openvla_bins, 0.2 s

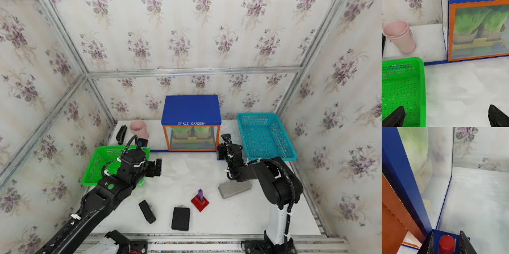R 181 104 946, -17 -45 88, 98 -16 10, 29. L -179 140 705, 12 -21 97, 99 9 -10, 96. Camera 860, -3 -66 -75

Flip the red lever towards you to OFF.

128 127 128 128 127 130 71 128 128 128 128 128 128 255
